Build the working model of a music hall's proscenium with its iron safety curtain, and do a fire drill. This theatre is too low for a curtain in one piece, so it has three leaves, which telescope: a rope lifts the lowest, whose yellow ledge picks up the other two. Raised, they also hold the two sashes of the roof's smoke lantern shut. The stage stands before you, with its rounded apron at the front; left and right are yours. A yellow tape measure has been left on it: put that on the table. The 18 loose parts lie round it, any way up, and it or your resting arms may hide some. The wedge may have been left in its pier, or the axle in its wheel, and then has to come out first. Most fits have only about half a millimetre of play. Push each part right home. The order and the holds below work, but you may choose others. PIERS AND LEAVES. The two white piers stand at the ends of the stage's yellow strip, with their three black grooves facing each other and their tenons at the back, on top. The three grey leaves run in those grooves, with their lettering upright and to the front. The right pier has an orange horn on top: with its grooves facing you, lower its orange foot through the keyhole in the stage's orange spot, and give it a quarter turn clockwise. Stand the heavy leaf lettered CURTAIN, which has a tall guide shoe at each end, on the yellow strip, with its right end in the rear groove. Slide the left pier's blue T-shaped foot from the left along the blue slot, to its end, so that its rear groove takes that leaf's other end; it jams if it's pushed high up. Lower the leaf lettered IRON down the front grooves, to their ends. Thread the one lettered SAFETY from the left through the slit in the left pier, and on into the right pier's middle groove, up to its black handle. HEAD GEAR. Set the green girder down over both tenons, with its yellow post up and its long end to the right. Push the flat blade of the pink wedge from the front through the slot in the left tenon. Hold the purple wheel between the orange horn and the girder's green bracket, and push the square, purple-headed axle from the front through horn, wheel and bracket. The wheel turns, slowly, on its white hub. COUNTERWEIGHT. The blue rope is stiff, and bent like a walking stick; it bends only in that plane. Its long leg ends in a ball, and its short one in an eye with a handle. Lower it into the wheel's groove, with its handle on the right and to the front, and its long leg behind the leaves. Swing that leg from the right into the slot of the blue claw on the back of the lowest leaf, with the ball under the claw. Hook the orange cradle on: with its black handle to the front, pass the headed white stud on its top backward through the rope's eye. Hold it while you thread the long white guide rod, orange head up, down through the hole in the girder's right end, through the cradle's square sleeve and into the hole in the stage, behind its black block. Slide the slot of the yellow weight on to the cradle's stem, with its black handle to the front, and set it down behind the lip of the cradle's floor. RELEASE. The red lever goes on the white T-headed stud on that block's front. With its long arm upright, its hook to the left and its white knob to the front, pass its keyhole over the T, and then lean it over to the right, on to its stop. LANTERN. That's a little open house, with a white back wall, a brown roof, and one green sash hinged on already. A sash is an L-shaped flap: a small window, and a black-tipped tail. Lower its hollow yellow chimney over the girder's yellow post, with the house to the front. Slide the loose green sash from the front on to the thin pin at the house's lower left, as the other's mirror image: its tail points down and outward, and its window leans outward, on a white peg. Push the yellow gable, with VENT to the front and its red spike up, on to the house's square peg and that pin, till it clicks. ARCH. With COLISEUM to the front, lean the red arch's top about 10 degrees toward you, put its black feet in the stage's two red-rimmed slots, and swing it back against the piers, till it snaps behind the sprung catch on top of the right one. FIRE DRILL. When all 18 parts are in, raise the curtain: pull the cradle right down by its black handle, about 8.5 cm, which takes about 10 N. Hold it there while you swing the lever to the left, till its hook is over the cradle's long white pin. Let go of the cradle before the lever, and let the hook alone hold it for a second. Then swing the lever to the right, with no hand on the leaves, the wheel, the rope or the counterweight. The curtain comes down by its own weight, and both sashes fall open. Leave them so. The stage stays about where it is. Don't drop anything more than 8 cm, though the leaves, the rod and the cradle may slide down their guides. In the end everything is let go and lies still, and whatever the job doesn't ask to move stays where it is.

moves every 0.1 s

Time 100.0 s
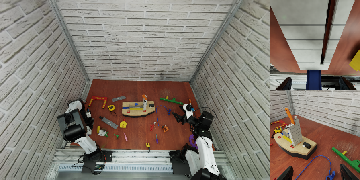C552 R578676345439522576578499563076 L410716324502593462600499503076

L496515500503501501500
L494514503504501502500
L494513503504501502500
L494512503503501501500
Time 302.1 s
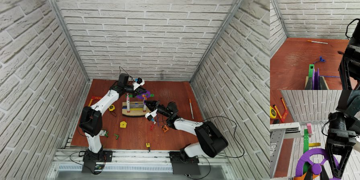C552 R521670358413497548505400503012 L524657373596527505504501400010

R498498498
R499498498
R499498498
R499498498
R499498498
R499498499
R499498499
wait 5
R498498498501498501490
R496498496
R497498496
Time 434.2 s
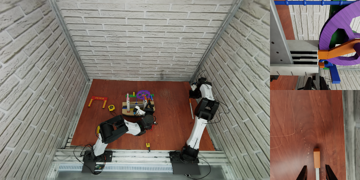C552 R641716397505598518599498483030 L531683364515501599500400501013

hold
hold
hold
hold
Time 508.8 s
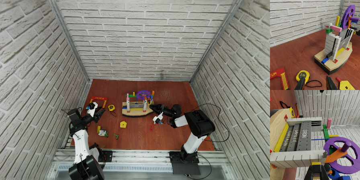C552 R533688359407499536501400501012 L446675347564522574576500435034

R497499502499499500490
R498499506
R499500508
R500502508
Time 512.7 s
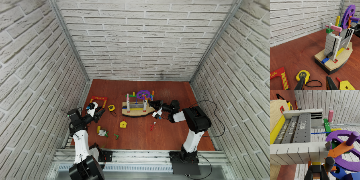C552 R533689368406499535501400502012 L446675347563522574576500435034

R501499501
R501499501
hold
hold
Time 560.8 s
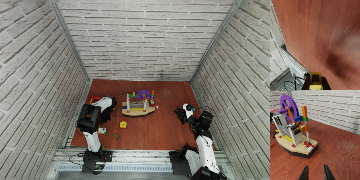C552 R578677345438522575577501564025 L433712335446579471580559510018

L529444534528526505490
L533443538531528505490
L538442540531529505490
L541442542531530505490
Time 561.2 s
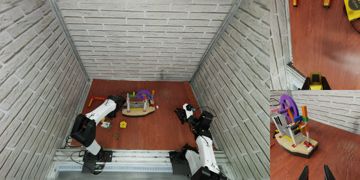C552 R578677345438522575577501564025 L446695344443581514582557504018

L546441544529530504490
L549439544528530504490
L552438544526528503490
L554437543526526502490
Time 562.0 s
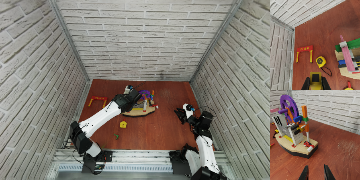C552 R578677345438522575577501564025 L480661363471562573586551492018

L556444539532498468490
L552447536531495463490
L544452531528494462490
L539455527526495463490
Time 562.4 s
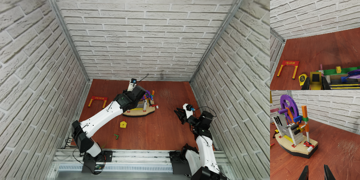C552 R578677345438522575577501564025 L493650370486550586597525502018

L534459524525497467490
L531462522523499471490
L524482517517500480490
L517498512512501488490
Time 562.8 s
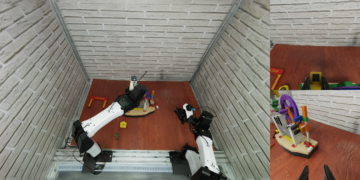C552 R578677345438522575577501564025 L500645374494539592600504505018

L511508507508500493490
L506510504506500496490
L505497504506500495490
L505492504505500495490
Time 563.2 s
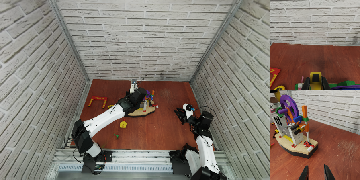C552 R578677345438522575577501564025 L500651375494537593600503505018

L505492504504500496490
L505492504504501496490
L505492504504501496490
L505492504504501496490
L505492503504501497490
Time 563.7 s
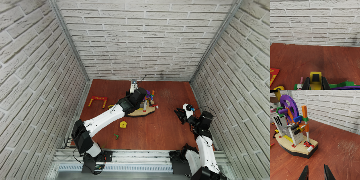C552 R578677345438522575577501564025 L501651375494537593600502505018

L505493503503501497490
L503495502503500498490
L502497501
hold
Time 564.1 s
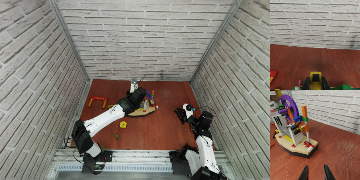C552 R578677345438522575577501564025 L502649376496534594600499505018

hold
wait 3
L499504500
L499507499499500501490
L499507499
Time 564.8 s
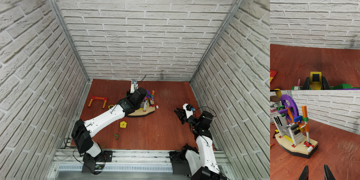C552 R578677345438522575577501564025 L502650376496534594600500505018

L500504500
hold
L500500500
L500502500
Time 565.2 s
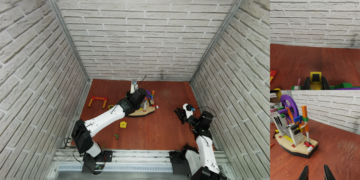C552 R578677345438522575577501564025 L502651375496535594600501505018

L500502500
L500502500
L500501500
L500503500
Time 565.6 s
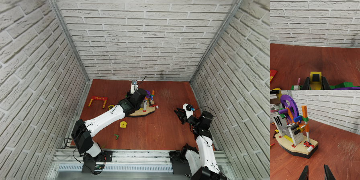C552 R578677345438522575577501564025 L502652375496535594600501504018

L500506500
L500507500
L500507500
L500506500
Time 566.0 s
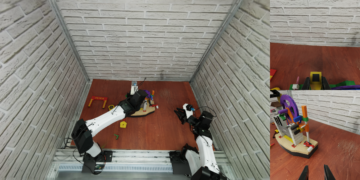C552 R578677345438522575577501564025 L502655375496535594600501504018

L500506501
L500503501
hold
hold
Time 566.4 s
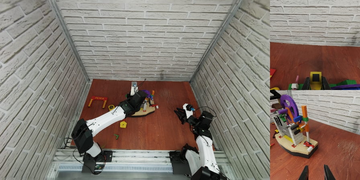C552 R578677345438522575577501564025 L502656375496535594600501504018

hold
L500502500500499499508
L500505500
L500507500
L500509500
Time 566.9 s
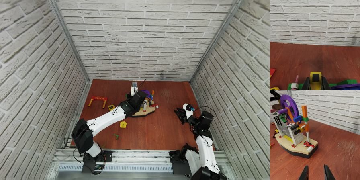C552 R578677345438522575577501564025 L502657375496535594600501504018

L500509500
L500510500
L500510500
L500510501
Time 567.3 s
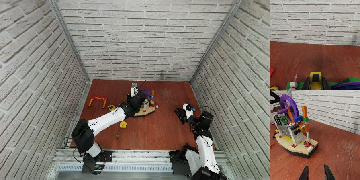C552 R578677345438522575577501564025 L502660375496535594600501504018

L500507501
L500505500
L500504500
L500504500
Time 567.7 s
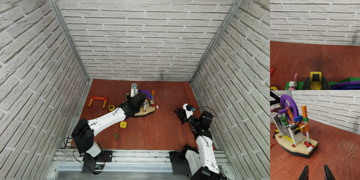C552 R578677345438522575577501564025 L502660375496534594600500504018

L500504500
L500504500
L500504500
L500503500
L500503500
L500503500
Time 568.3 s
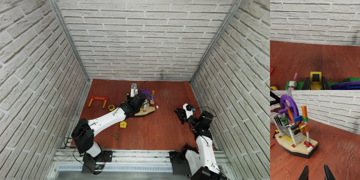C552 R578677345438522575577501564025 L502661375495534594600499505018

L500503500
L500503500
L500503501
L500502500
L500502500
hold
L500502500
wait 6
L500502500499500501514
L500502500499500501508
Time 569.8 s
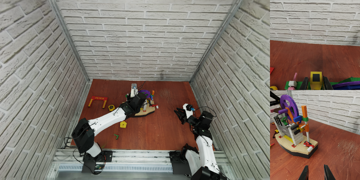C552 R578677345438522575577501564025 L502662375495535594600500505026

hold
L500497500
L500495500
L500495500
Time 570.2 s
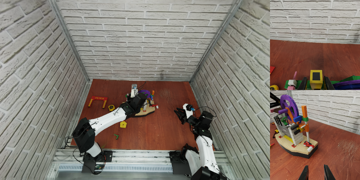C552 R578677345438522575577501564025 L502663375494536593600501505027

L500495500
L500495500
L500495500
L500495500
L500495500
L500495500
L500495500
L500495500
L500496500
L500496500
L500497500
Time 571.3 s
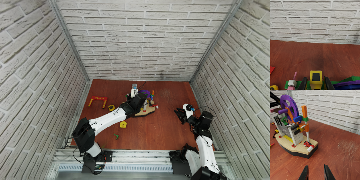C552 R578677345438522575577501564025 L502662375494535593600501505026

L500497500
hold
hold
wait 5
L497500488499499500500
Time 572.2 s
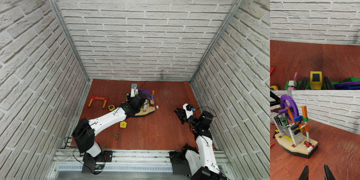C552 R578677345438522575577501564025 L502661375495535593600501505026

L493499477498497501500
L495503466494499499500
L495510462491502498500
L488528456481505494500
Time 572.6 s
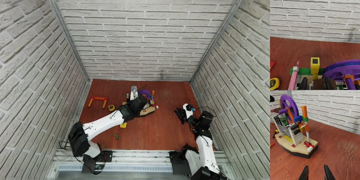C552 R578677345438522575577501564025 L502658367498537593600497503026

L482544450472508490500
L473558441463507486494
L469565436457506482494
L464564439456500481500
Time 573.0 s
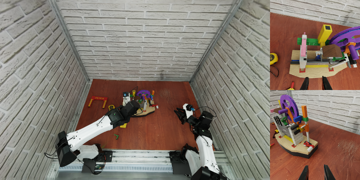C552 R578677345438522575577501564025 L494666350515561578597477500021

L463562442456495481500
L466559446457490483500
L467557449458487484500
L469554452459483485500
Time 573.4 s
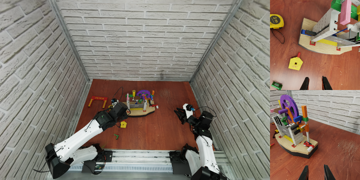C552 R578677345438522575577501564025 L481678338522581554590461521021

L469551454461480486500
L472548456463478487500
L474546458463476489500
L476545461465475490500
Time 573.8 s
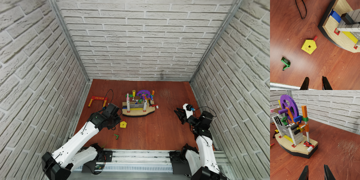C552 R578677345438522575577501564025 L471689329524591533574461554021

L477544463466473491500
L479543466469473492500
L481541469471474493500
L485539475476478495500
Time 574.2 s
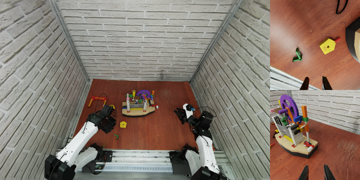C552 R578677345438522575577501564025 L464699322525595517552472581021

L487537479480481496500
L491537482484486498500
L493537485487490500500
L497534486489496501500
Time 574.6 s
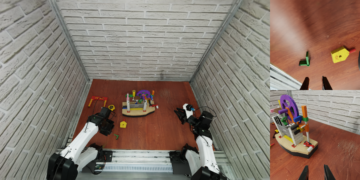C552 R578677345438522575577501564025 L461707319525596510540480589021

L500532486490499501500
L500524487492500501500
L500517488493500501500
L499512489494499501500
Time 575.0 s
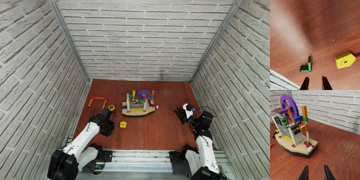C552 R578677345438522575577501564025 L461712319524597508539483590021

L499511489493500501500
L498512488493500501500
L498512487493500501500
L498510488494500501500
